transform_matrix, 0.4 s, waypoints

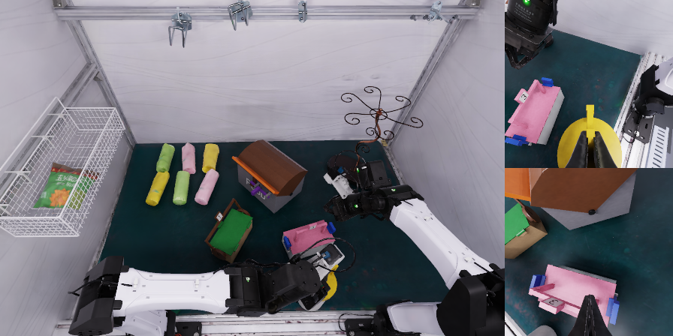R 307 -176 169, 37 50 -79, 50 -82 -28, 0. L 95 -114 224, 42 -76 -50, -88 -48 -1, 7. Camera -133 63 875, 65 -1 -76, -2 -100 0
right matrix: 0.783 0.499 0.372 0.307 0.287 -0.820 0.495 -0.176 0.552 -0.281 -0.785 0.169; gripper: 0.000
left matrix: 0.231 -0.879 0.417 0.095 -0.441 -0.477 -0.761 -0.114 0.867 -0.008 -0.497 0.224; gripper: 0.007

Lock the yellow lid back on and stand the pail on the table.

right matrix: 0.925 0.370 0.086 0.280 0.308 -0.863 0.400 -0.200 0.222 -0.343 -0.913 0.130
left matrix: 0.238 -0.878 0.415 0.093 -0.424 -0.478 -0.769 -0.116 0.874 0.007 -0.486 0.215; gripper: 0.000
